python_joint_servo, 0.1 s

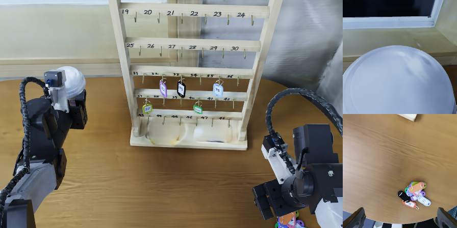R joints 1 77 67 -65 -6 -19, 278 -207 161, 27 11 -96, 35 -94 -1, 93. L joints 6 105 58 29 10 2, 527 254 158, 95 -8 -31, -8 -100 2, 58. Camera -2 -2 947, 51 2 -86, 1 -100 -2
right.servo_j([0.014, 1.343, 1.175, -1.128, -0.113, -0.328])
right.gripper.move(0.093)
left.servo_j([0.107, 1.835, 1.013, 0.500, 0.177, 0.034])
left.gripper.move(0.058)

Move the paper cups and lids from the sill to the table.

right.servo_j([0.021, 1.350, 1.173, -1.119, -0.108, -0.342])
left.servo_j([0.093, 1.725, 0.855, 0.549, 0.229, 0.072])
left.gripper.move(0.056)
